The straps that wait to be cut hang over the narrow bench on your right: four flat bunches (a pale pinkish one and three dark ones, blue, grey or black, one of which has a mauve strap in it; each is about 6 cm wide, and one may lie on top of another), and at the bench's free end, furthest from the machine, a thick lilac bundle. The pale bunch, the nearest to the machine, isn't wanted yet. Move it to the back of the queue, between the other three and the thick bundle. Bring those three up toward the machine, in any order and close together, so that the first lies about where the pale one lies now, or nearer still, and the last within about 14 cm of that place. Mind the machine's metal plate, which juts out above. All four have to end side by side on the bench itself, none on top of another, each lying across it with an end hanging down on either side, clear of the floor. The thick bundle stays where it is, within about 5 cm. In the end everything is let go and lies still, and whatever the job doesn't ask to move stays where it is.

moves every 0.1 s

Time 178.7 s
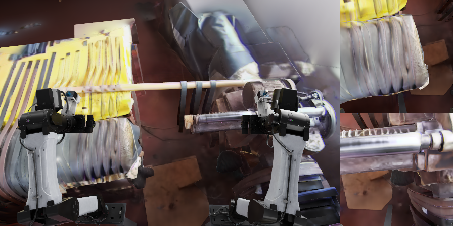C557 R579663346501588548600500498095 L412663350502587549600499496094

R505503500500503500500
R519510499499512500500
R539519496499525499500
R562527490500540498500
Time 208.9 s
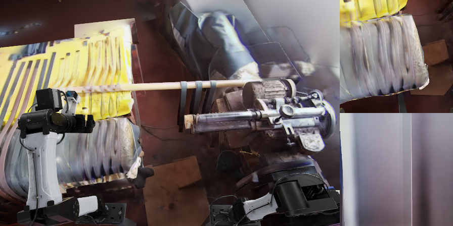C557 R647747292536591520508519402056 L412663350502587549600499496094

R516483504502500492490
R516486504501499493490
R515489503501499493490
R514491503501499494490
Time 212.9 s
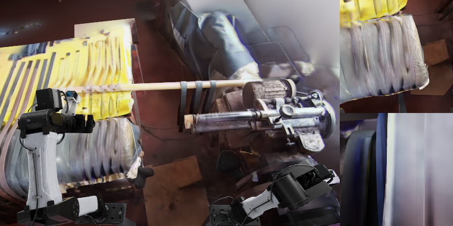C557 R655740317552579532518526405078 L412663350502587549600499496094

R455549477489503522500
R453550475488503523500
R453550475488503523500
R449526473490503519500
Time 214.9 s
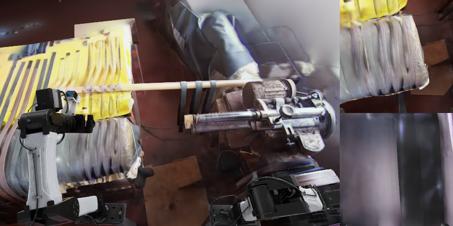C557 R646731282548588504508501400078 L412663350502587549600499496094

R493511486496500506496
R492511489496500506500
R491512488497500505500
R490512489497501505500
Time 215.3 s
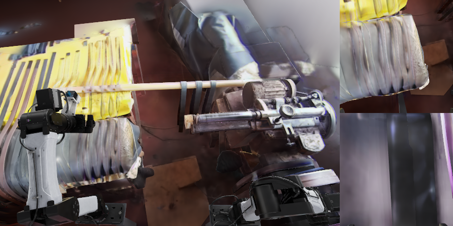C557 R647733280548588502508498400075 L412663350502587549600499496094

R489513489497501506500
R488514490497501507500
R488515489497501507500
R487513491498501507500
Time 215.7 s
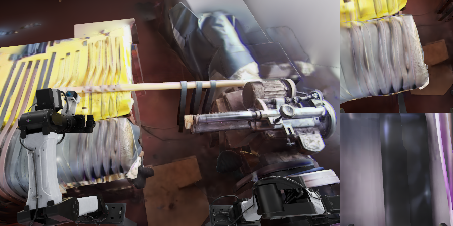C557 R648735278549587501508496400075 L412663350502587549600499496094

R486511493499501507500
R486509495499501507500
R486508496499501507500
R485509496499501507500
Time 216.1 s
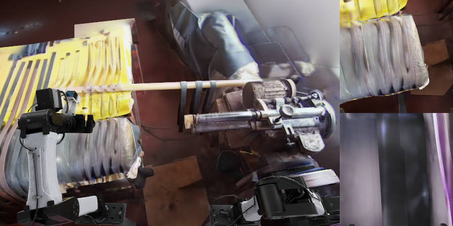C557 R649735277549587500508496400075 L412663350502587549600499496094

R485509496499501507500
R485509497499501507500
R488507498500501506500
R491505499500500505500
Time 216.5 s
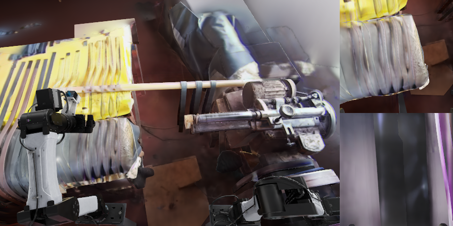C557 R646737276545589499508495400075 L412663350502587549600499496094

R494503499
R497501500
hold
hold
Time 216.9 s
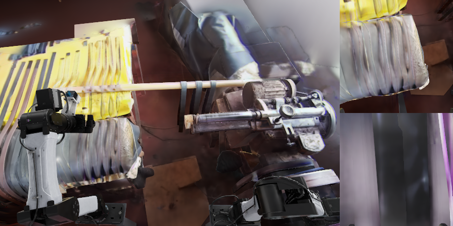C557 R644737276542591499508495400075 L412663350502587549600499496094

R502498501
R503498501
R503498501
R503498501
R503499501
R503499501
R503498501
R503498500
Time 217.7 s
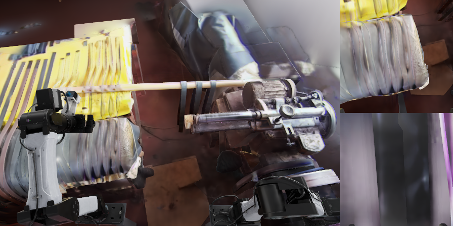C557 R644738276542591499508495400075 L412663350502587549600499496094

R503497500
R503497500
R503498500
R503498500
R502498500
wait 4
R511509497501498500500
R522519493501496500500
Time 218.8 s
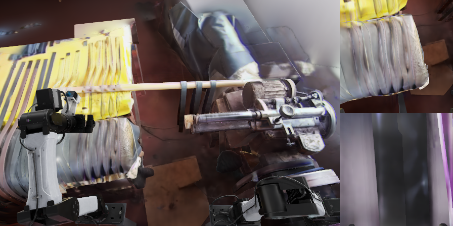C557 R647738275543590499508495400075 L412663350502587549600499496094

R522521493502495500500
R519523497501496499500
R517522497500498498500
R515517494
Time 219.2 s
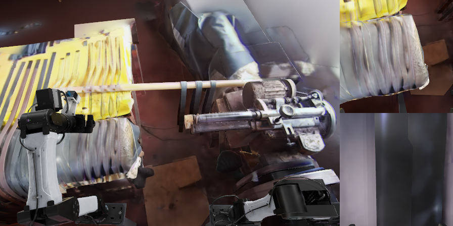C557 R651745277541591505514499401074 L412663350502587549600499496094

R514516492498502498500
R500500500500500500500
R500500500
R497497498
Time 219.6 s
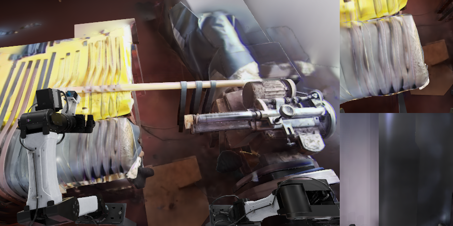C557 R652747278540591506516500401073 L412663350502587549600499496094

R497497498
R497497498
R493497497500501500495
R489497496500501500495
R483499492497503499494
R477503490495504499500
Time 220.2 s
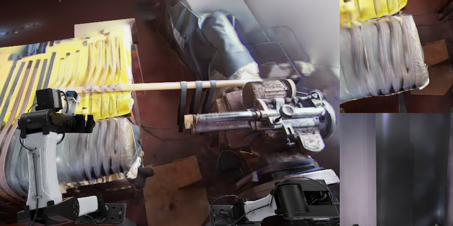C557 R650746277542591505515499401067 L412663350502587549600499496094

R478505491494504500500
R488506492496503500500
R496506495497502499500
R499508496
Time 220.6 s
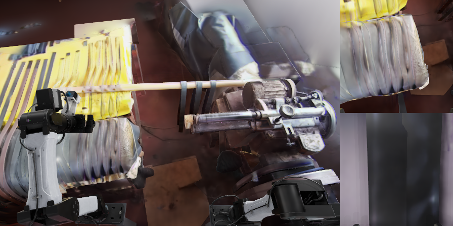C557 R648747275543590501513495401066 L412663350502587549600499496094

R497512497
R494516498499502503500
R494516498499502503500
R494515498499502503500
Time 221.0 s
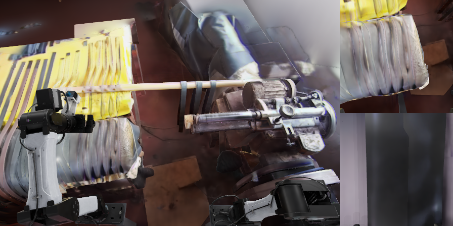C557 R649749275544590501513495401066 L412663350502587549600499496094

R494513497499502502500
R494511496499502502500
R494511496499502502500
R494511496499502502500
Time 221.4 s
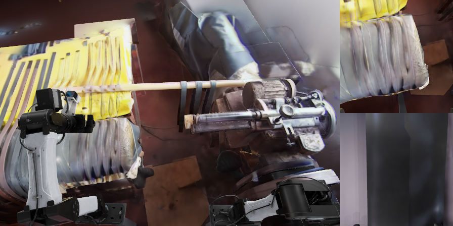C557 R650749275544590501514494401066 L412663350502587549600499496094

R494511496499502502500
R494511496500502502500
R493511496500502502500
R493511496500502502500
R493511497500502502500
R493511497500502503500
R493511496500502503500
R493511496500502502500
R494511496500502502500
R492501497499502501500
R492490498
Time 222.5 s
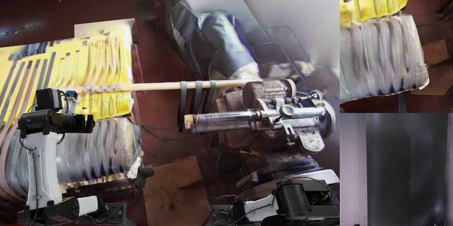C557 R650749275544590501514494401066 L412663350502587549600499496094

R485491497498502494500
R479492495497501487500
R474499494496500483500
R479501493496500481500
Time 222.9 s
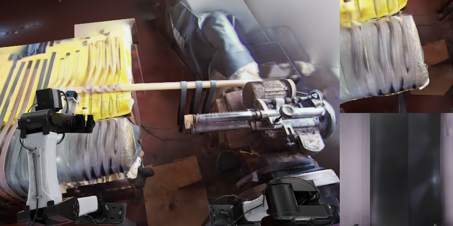C557 R641749274552586500513492401066 L412663350502587549600499496094

R494495493497500483500
R508492495497500486500
R516492496498500489500
R512498498499500493500
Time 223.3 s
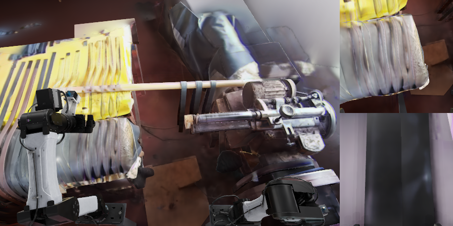C557 R642748273562578499512489401066 L412663350502587549600499496094

R506506498
R505507498
R506505498
R506504498
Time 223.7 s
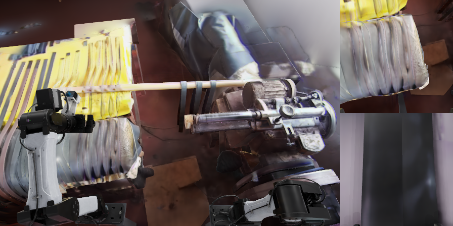C557 R644750273562578499512488401066 L412663350502587549600499496094

R506503498
R503503498
R502503499
R500502499
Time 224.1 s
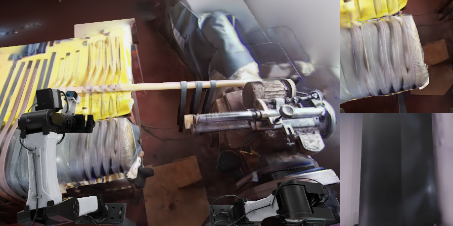C557 R645751273563577498512488401066 L412663350502587549600499496094

R499502499
R499501499
R498502499
R498502499
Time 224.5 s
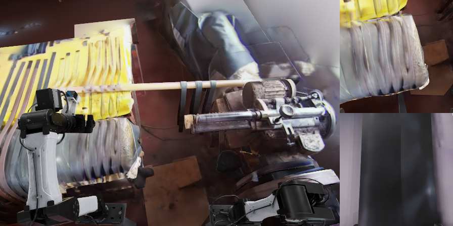C557 R646751273564577498512488401066 L412663350502587549600499496094

R498502499
R497502499
R497502499
R497502500
R497502500
R497502500
R497502500
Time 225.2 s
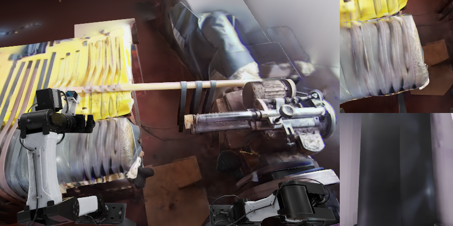C557 R646751273564577498512488401066 L412663350502587549600499496094

R497502500
R498501500
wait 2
R499501501502500501500
R499502501505500501500
R499501501505500501460
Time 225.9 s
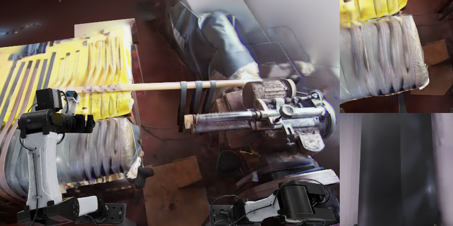C557 R645751273564577499512489401066 L412663350502587549600499496094

R499501501503500501460
R500501502502499501460
R499501502502500501460
R499501502502500501460
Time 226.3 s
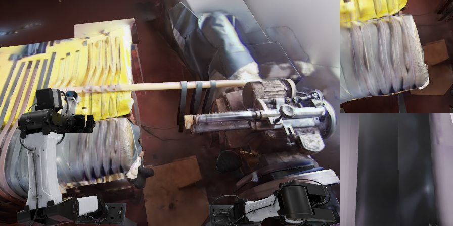C557 R645751272564577500511491401057 L412663350502587549600499496094

R499491504
R499480506
R499481506
R500486504
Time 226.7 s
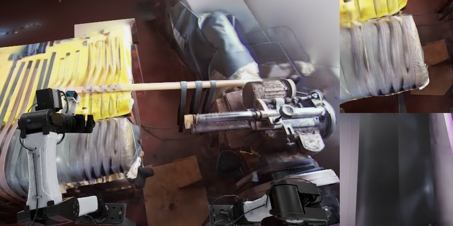C557 R644749273562579500511492401057 L412663350502587549600499496094

R503492503
R505493503
R505493503
R505493502
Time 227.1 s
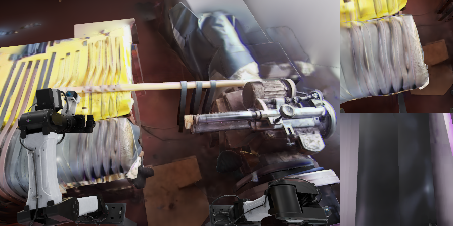C557 R644748273561579500510493401057 L412663350502587549600499496094

R505493502
R504494502
R505494501
R505495501
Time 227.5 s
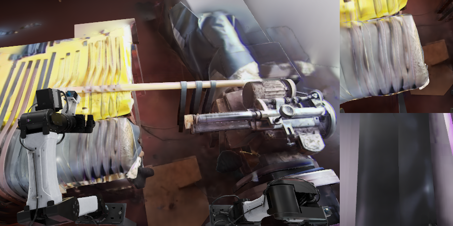C557 R644748273561579500510492401057 L412663350502587549600499496094

R505495501
R505496501
R505496501
R504496501
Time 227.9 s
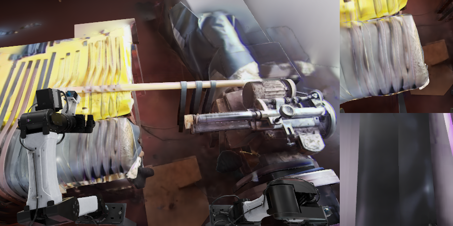C557 R644748273561579500510492401057 L412663350502587549600499496094

R504496501
R504496500
R504497500
R504497500
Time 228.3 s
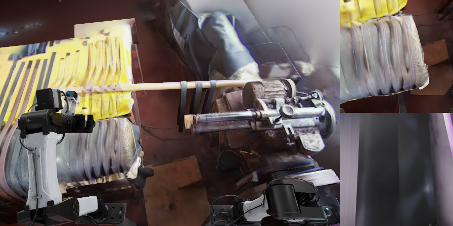C557 R644747273561579500510492401057 L412663350502587549600499496094

R504497500
R503497500
R503498500
R503498500
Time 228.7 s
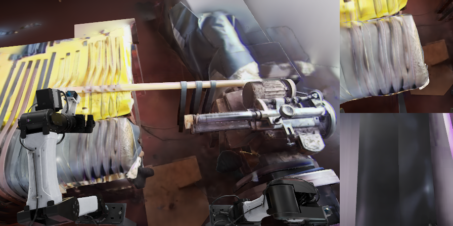C557 R644747274562579501511493401057 L412663350502587549600499496094

R503498500
R502498499
R502498499
R502499499
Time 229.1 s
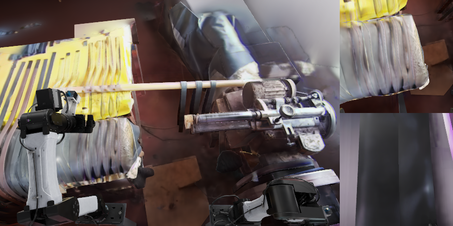C557 R645747274562578501511493401057 L412663350502587549600499496094

R502499499
R501499499
hold
hold
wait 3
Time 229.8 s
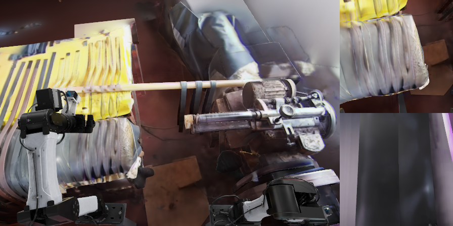C557 R645747274562578501511493401057 L412663350502587549600499496094

hold
hold
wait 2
R503499507501499499490
R506499514502499498490
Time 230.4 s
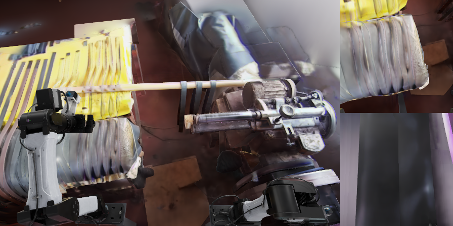C557 R645747274563578502512493401057 L412663350502587549600499496094

R506499521503498497490
R506500523504499497490
R504502523504501498490
R501505523504503499490
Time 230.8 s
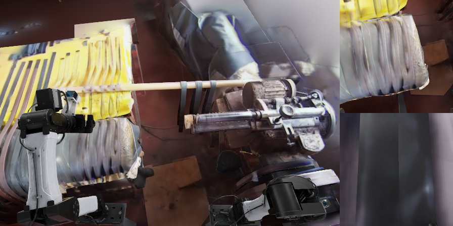C557 R646746282565576507517495402057 L412663350502587549600499496094

R500507521504503499490
R499507518504504499490
R496512510503505501490
R493515506503505502490
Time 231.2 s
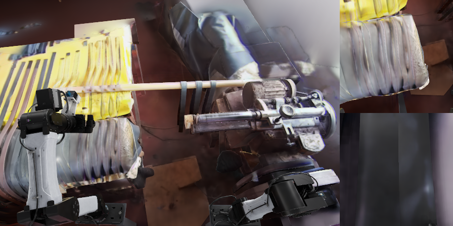C557 R646747288565575509517497401057 L412663350502587549600499496094

R493517501502505504490
R491517500501504505490
R491515500501504506514
R491514500501503506511
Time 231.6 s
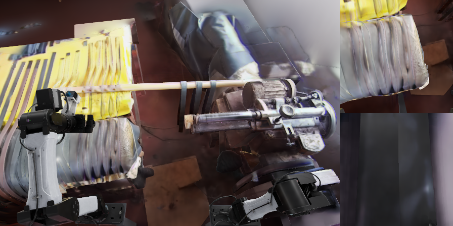C557 R647748289566574508515498401062 L412663350502587549600499496094

R491513499501503506510
R486517498500502508500
R482521497499502511500
R480523496499502512500
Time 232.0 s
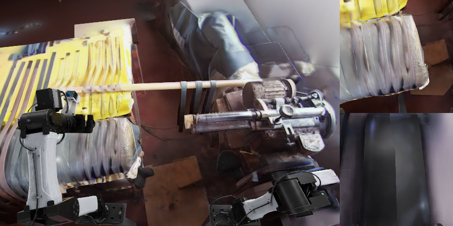C557 R649746290569571509514499401067 L412663350502587549600499496094

R469508495498501512500
R460490494498501510500
R473479491499501513478
R491480487500502518478
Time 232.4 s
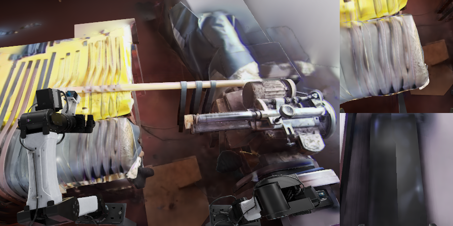C557 R645739289567573509513500401051 L412663350502587549600499496094

R502501484499502526470
R501513483499501529481
R494522486499498529475
R490522488499497526484
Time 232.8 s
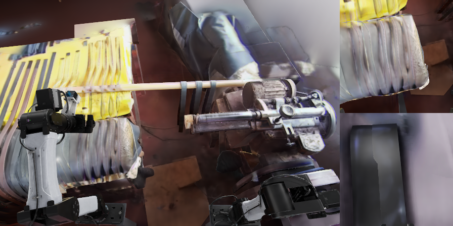C557 R654738284554584507509502400016 L412663350502587549600499496094

R491517490499497522492
R488513494499497516500
R489511495499498514488
R489510495499498512488
